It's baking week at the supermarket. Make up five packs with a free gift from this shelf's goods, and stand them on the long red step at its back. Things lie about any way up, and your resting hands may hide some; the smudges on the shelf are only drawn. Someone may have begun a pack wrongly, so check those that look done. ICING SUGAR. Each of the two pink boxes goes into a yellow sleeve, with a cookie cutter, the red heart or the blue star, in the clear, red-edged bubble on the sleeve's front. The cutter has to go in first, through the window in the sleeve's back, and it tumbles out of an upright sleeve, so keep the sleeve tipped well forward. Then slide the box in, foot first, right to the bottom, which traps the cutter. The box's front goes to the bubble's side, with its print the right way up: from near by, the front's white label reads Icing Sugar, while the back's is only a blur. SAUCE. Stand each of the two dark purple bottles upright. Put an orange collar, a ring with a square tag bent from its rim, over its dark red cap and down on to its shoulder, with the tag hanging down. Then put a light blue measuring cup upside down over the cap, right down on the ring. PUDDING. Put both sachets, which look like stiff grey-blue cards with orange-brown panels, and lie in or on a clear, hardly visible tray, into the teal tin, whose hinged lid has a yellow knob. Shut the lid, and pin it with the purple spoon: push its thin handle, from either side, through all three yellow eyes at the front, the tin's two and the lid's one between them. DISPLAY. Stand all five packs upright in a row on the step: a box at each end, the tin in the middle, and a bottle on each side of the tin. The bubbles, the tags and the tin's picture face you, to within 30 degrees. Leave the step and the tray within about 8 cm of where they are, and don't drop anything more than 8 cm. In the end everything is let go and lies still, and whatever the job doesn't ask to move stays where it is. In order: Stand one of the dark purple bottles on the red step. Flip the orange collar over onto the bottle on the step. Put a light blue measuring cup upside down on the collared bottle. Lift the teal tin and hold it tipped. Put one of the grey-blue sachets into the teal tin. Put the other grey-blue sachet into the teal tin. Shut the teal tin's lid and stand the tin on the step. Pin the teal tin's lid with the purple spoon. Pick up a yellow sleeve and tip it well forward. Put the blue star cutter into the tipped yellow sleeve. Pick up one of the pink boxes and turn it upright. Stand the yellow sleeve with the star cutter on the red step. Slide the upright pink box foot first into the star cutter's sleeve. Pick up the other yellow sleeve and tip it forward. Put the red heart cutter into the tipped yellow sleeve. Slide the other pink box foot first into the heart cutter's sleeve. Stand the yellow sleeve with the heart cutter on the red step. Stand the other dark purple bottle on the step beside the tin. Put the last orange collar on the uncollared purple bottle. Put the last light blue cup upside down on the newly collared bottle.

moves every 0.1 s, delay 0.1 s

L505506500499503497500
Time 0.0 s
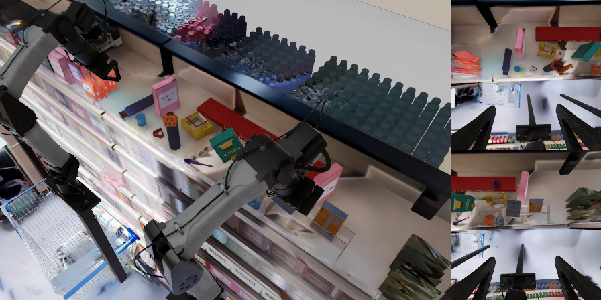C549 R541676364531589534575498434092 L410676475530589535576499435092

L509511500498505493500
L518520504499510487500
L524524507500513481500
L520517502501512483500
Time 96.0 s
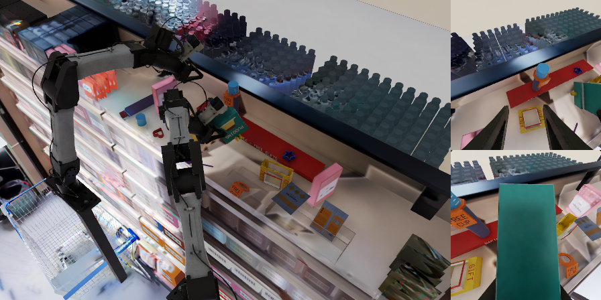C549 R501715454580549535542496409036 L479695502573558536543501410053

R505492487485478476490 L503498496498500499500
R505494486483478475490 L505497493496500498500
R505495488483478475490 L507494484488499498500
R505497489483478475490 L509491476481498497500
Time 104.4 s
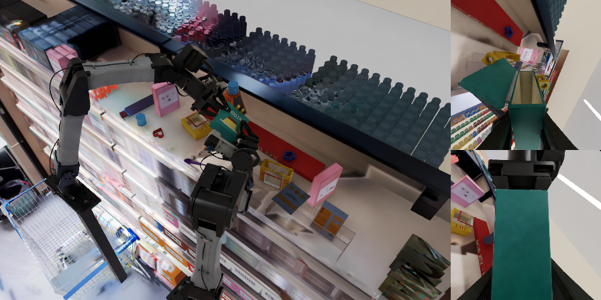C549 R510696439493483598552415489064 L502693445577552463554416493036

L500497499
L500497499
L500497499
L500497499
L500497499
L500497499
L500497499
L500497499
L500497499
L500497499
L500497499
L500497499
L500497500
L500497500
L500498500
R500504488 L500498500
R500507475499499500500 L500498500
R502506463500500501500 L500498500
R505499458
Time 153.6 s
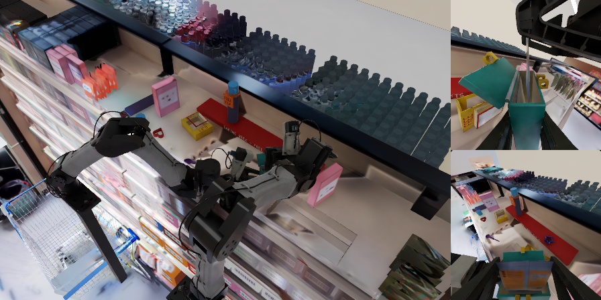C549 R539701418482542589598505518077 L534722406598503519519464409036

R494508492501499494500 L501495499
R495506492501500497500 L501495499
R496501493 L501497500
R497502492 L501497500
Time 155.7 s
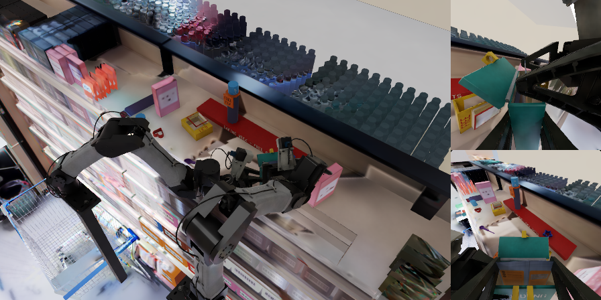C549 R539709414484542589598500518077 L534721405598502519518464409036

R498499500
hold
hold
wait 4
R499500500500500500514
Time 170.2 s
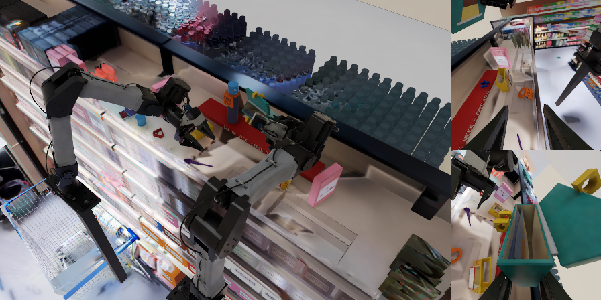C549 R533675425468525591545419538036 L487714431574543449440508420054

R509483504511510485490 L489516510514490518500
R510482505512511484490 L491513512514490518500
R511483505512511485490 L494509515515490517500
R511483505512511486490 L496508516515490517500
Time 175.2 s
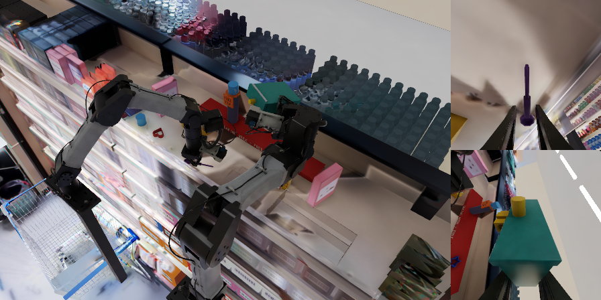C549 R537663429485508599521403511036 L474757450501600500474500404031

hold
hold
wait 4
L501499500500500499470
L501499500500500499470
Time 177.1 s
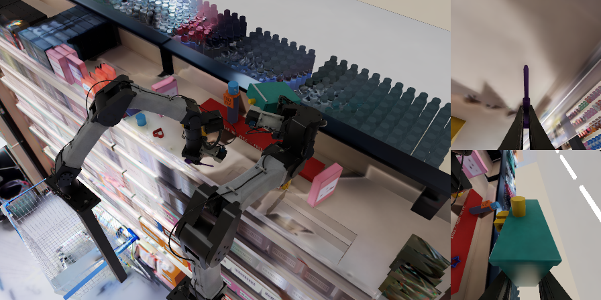C549 R537663429485508599522403511036 L474757450500600500474500404009

R488511487495502518490 L505461501
R488512486495502518490 L509458503502500496492
R485513482494503521490 L515447507504501492492
R483515480494503523490 L512439507504502492492
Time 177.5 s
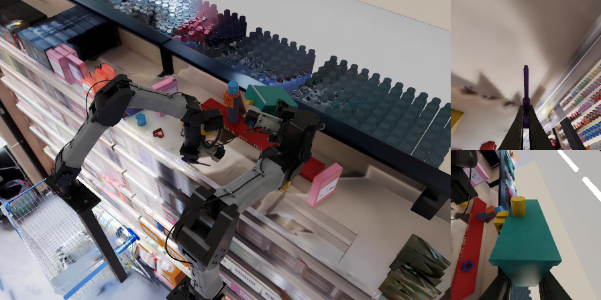C549 R534666426485510598538409515036 L471751449495600498474497404009

R482521479492503526490 L510441511506507489492
R482523480492503528490 L510447517509512485492
R484525481492504529490 L508455518512517484492
R484527482492504529490 L505464517513519484492
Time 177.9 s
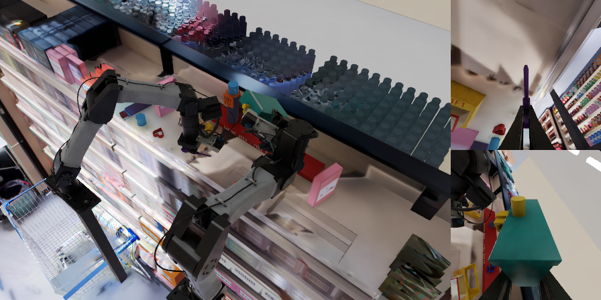C549 R529672420485514598561423520036 L474738451508599506464508407009

R485528483492504529490 L503470516513520485492
R486528484492504529490 L503471515513520486492
R487529485492504529490 L506470514514520486492
R488530486492504528490 L510468512514520485492
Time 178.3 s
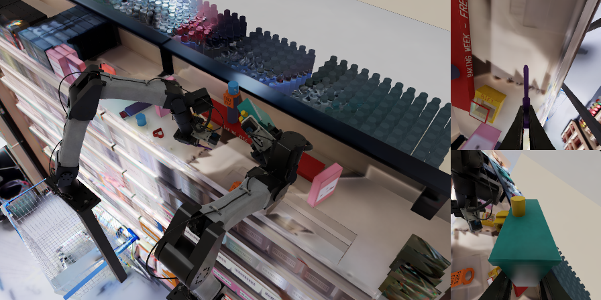C549 R526680417484518597580445524036 L477733454526595515450526417009

R489532487492504528490 L512469507514520485492
R490533488493504528490 L514470504514521486492
R490535488493503529490 L516470502514521486492
R490537489492503529490 L518470500514521486492
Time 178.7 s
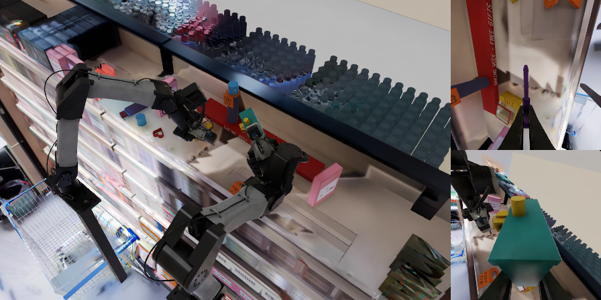C549 R524690415483521596592469523036 L482728456544587521442545432009

R490540490492502530490 L520470497514520485492
R492543491491502530490 L522470494513520485492
R493549493490502532490 L525471489512521485492
R493552493490502532490 L527471485512522485492
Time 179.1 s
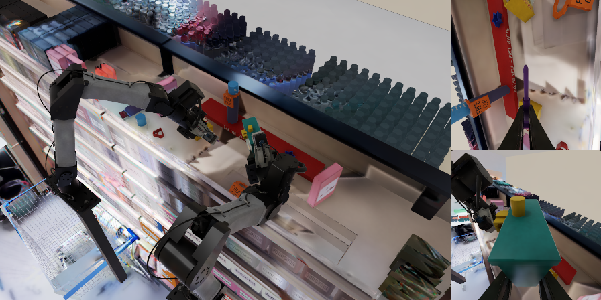C549 R523700414481522596598494521036 L490723457560576524440563450009

R493553494490502532490 L530471483513523485492
R493554494489501532490 L531471481513523485492
R494554494489501532490 L534471479513522485492
R495554494490502531490 L535476477512522486492
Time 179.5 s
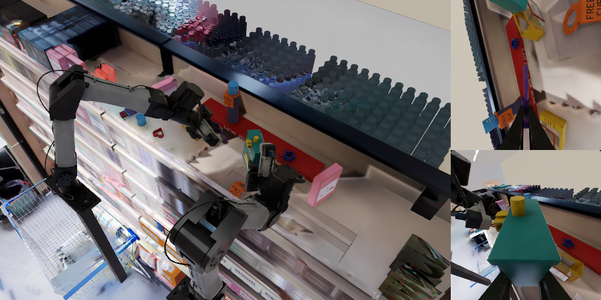C549 R523712415477524594596519518036 L499717454575563521444577469009

R496549494491502528490 L536482476512521487492
R496543493492501524490 L534489478510518490492
R496533492494501519490 L528492482508515493492
R495521491496500513490 L527490485506511494492
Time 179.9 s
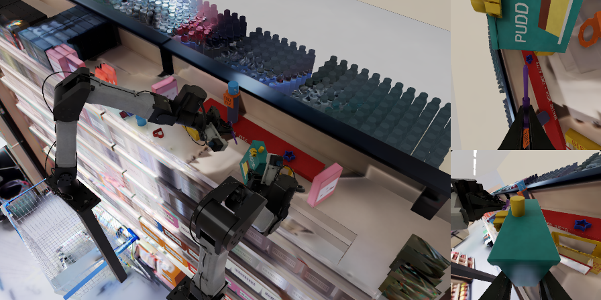C549 R524724417475525594590540514036 L508715447584553514449585485009

R495513490498500508490 L527485488504507493492
R495509489499499505490 L526483489503505493492
R495509489499499504490 L523485490502504494492
R495511489498499504490 L519485494502503494492
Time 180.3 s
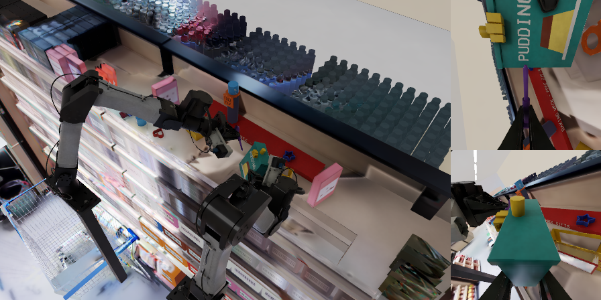C549 R524725417474524594589544514036 L513716444586551511450586490009

R495511489498499503490 L517486496502502495492
R496508491 L516486496501502495492
R498504495 L517486496501502495492
R499501498 L517487496501501495492
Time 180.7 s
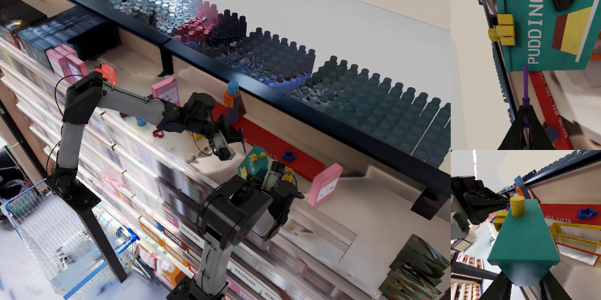C549 R523727415473525593587547513036 L516716442586550509451587491009

L516487497501501495492
L514486498501501496492
L512484500501500496492
L511483501501500495492
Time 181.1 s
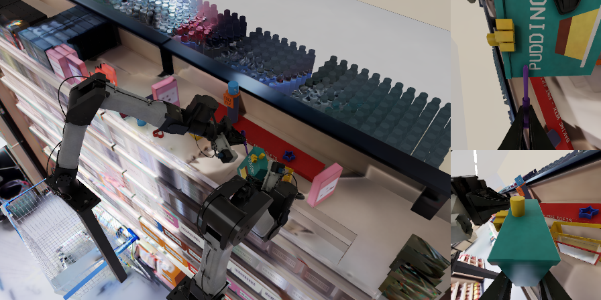C549 R523727415472525593587547514036 L517717441587549509451587491009

L510485501501500496492
L509486501501500496492
L509486501501500496492
L507489500501500497492
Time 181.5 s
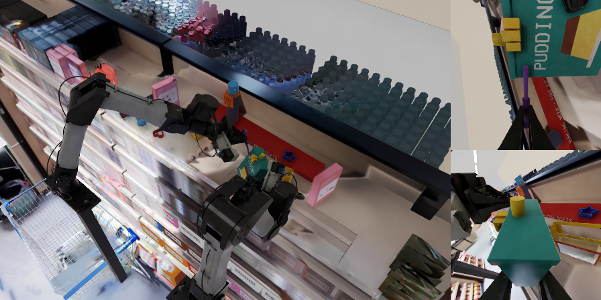C549 R523727415472524593587547514036 L519714441588547509453588492009

L505493500
L503497500
hold
hold
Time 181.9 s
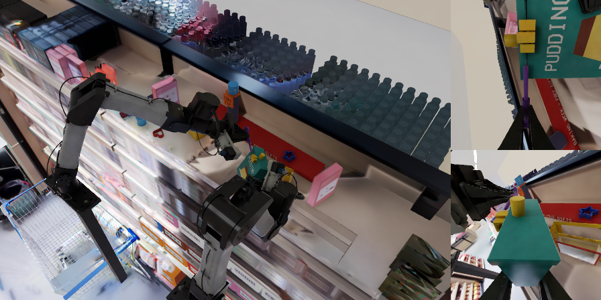C549 R523727415472524593587547514036 L520713441588547510454588492009

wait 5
L500500498
L500501496500499500492
L500501495501498499492
L499502494
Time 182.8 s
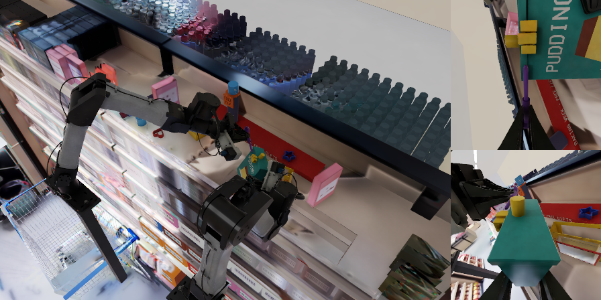C549 R523727415472524593587547514036 L520712440589545510456589493009

L498505496
L496507499
L496507501
L496507501
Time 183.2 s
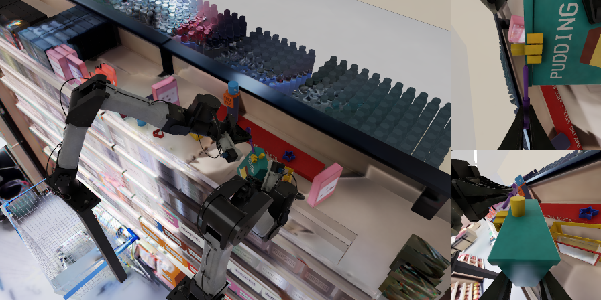C549 R523727415472524593587547514036 L521712439589544511457590494009

L495507500
L496507500
L496507500
L496507500
L496507500
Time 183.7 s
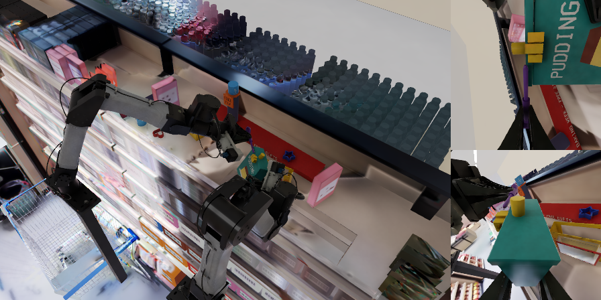C549 R523727415472524593587547514036 L521712439589544511456590493009

L497505500
L498501500
hold
hold
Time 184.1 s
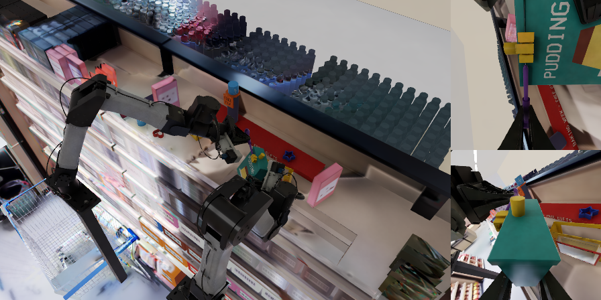C549 R523727415472524593587547514036 L520714439588546511455589492009

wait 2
L500498500
L501498499
L501498498
L501498497
L501498496
L501498495
L501497495
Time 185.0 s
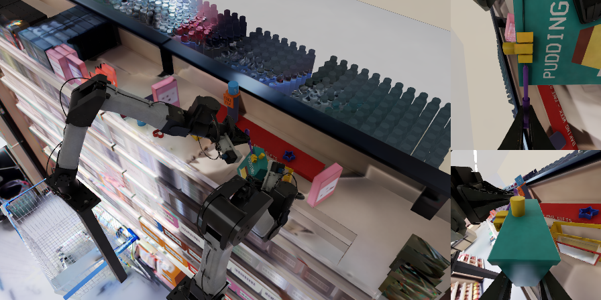C549 R523727415472525593587547514036 L520714439588546511455589492009

L501497495
L500497495500500499492
L500498495
L500498495
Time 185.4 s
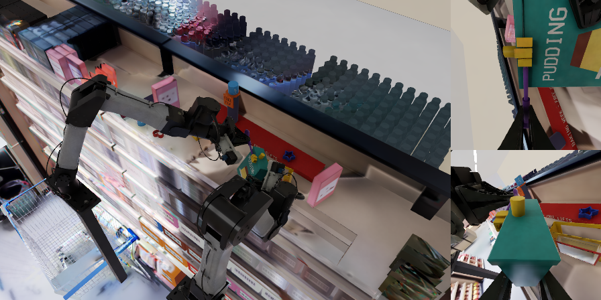C549 R523727415472525593587547514036 L520714438588546512455589492009

L501495494
L501494494
L502494494501500498492
L502494494
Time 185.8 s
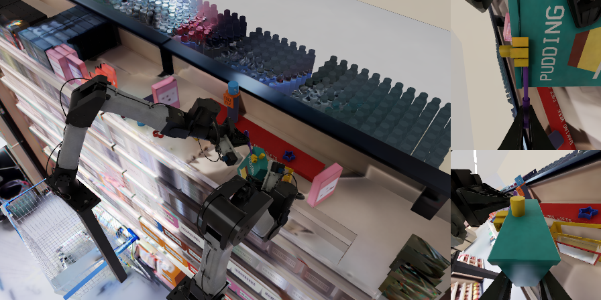C549 R523727415473525593588547513036 L520715438588546514455589492009

L501494494
L501494494
L501494494
L501495494
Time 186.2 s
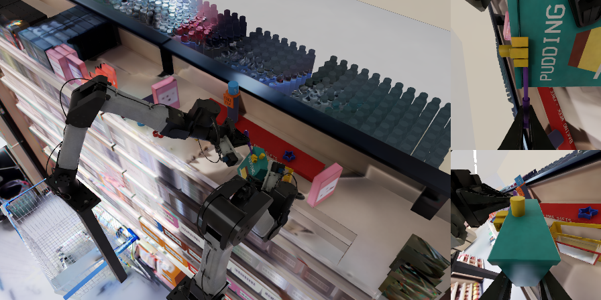C549 R523727415473525593588546513036 L520715438588546514455589492009

L501495494
L501495494
L501495494
L501495495
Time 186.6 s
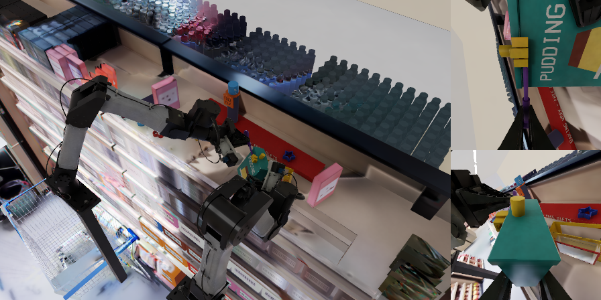C549 R523727415473524593588546513036 L520714438588545515455589492009

L501495495
L501495495
L501495495
L501495495
L501496495
L501496495
L501496496
L501496496
L501499497
L500501506
R503501500 L499501508
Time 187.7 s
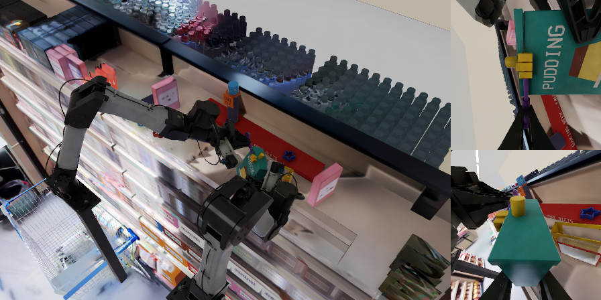C549 R522727414471524593587546515036 L520713435589545512456590493009

R503501500 L499501508
L500500504
L500499500
L500498496501496500492
L499498493502494500492
L500498490502495501492
L501499488501496501492
L500499494501497500492
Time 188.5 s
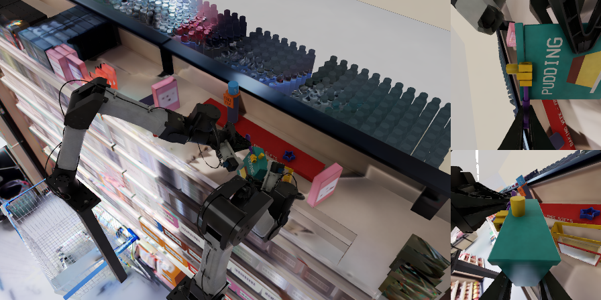C549 R522727414471524593587546515036 L521713431588545514456589493009

L501498495501497500492
L501498494501497500492
L501498493501497500492
L501498493
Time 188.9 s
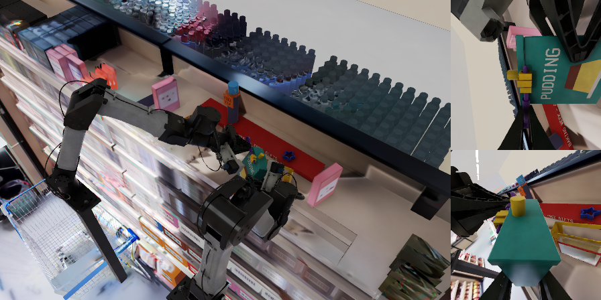C549 R522727414471524593587546515036 L521713429588545514456589493009

L502498493
L501498496
L501498497
L501499498
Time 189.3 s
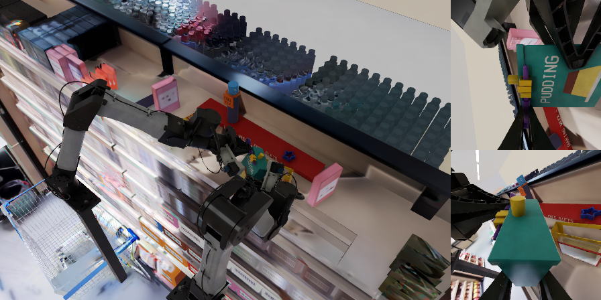C549 R522727414471524593587546515036 L521713428588545514456589492009

L501499498
L501499499
L501498499
L501498500
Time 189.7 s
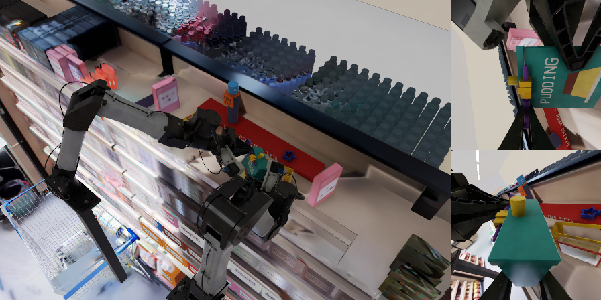C549 R522727414471524593587546515036 L521713428588545516456589492009

L502498500
L502498500
L502498500
L502498500
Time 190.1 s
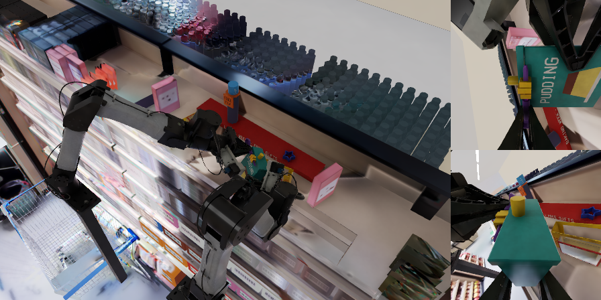C549 R522727414471524593587546515036 L521713428588545517455589492009

L502499500
L502498500
L502498500500500500514
L502498500500501500514
L501499500501500499511
R492496499502495500490 L497507506
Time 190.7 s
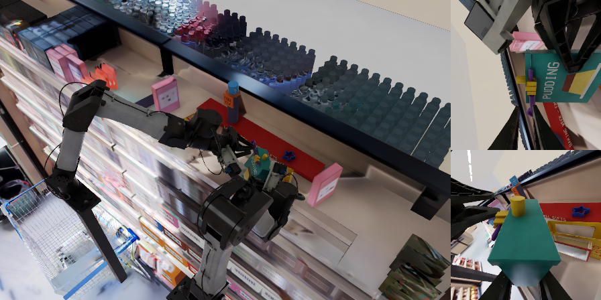C549 R526729415479527594588547507036 L522710425589543514457590493021

R488495499503493500490 L496509510501498502500
R488495499503493500490 L496511509501498503500
R488496499503493500490 L496511506501499503500
R490496499503494500490 L496510505501499503500
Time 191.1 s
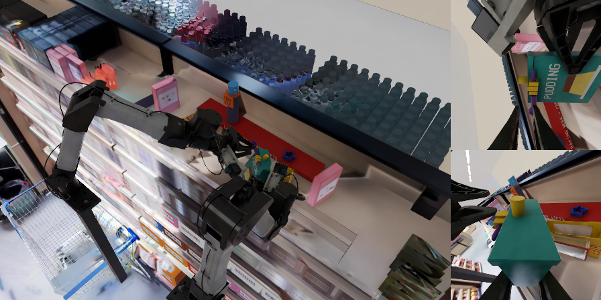C549 R524728414476526594588547510036 L522710425589543514458590493021

R492497500502495499490 L496510505501499503500
R495499500501497499490 L497509505
R498500500 L498507504
L499505503
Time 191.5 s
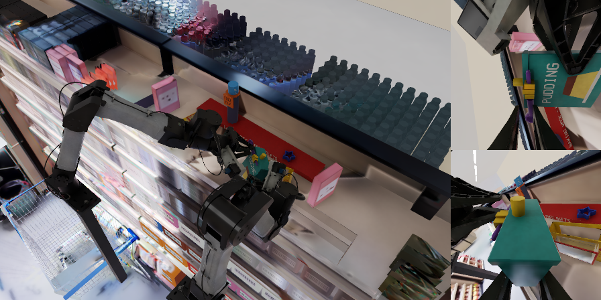C549 R523727414473524593588546513036 L522712426589544515456590493021

L499504501
L499503500
L500503500
hold
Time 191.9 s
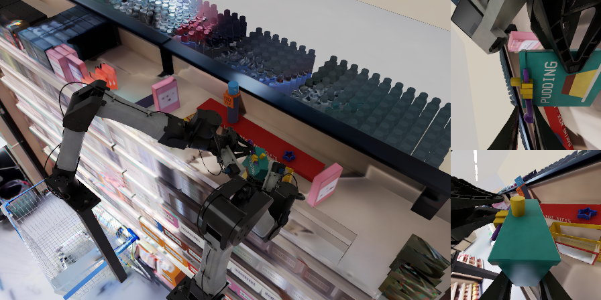C549 R523727414473524593588546514036 L521712426588545515456589494021

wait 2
L495497498
L490493497
L478486495
L468472493500500497500
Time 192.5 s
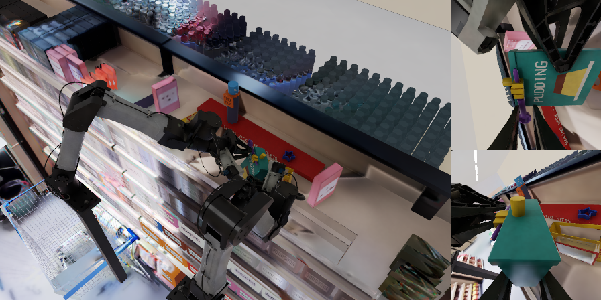C549 R523727414473524593588546513036 L517716426586549515452587493022

L471466492500500495500
R501497499501499499490 L478465493500500494500
R501494497503498497490 L482473493500500496500
R506485487504497495490 L487483493
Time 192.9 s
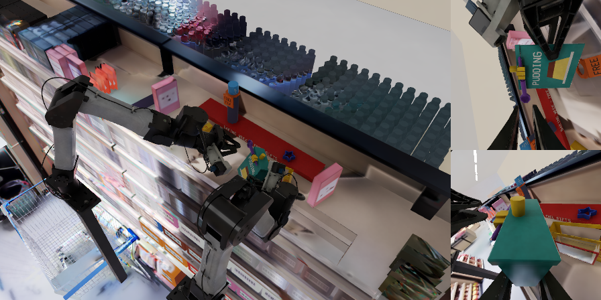C549 R523727414472525593588546514036 L509709426587547516454588494022

R511477477505496493490 L493486493
R515469473507496491490 L498486494500500497500
R516462473509494488490 L498487494499500497500
R515462473509493487490 L498487494499501497500
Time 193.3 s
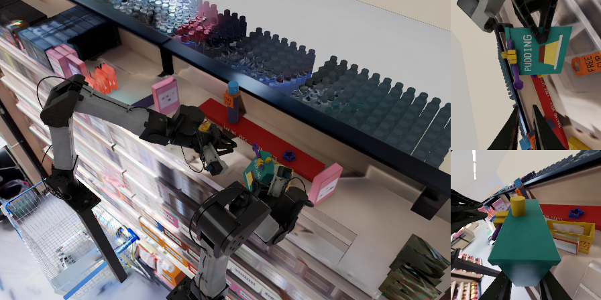C549 R528723404473526593589545513036 L508708426587547516454588494022

R519459473510492484490 L499488495499501497500
R516460482511493484490 L499492497
R518459483512492483490 L500497498
R520460480509492486490
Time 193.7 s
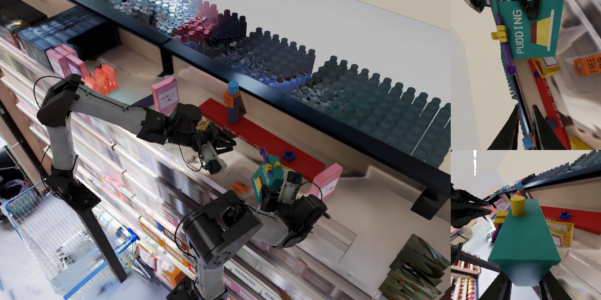C549 R534717396472527592590542515036 L508706425588545515455589494022

R526458477509493486490
R529457496511490483490
R529461515512487484490
R521476532510486487490
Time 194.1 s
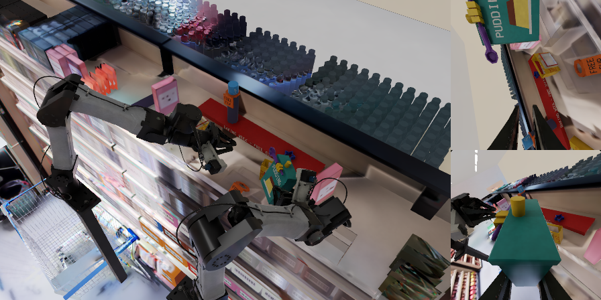C549 R544707394468529590592534521036 L508706425588545515455589493022

R514486539509488489490
R504491545508488493490
R502492534505492497490
R503494533504493499490
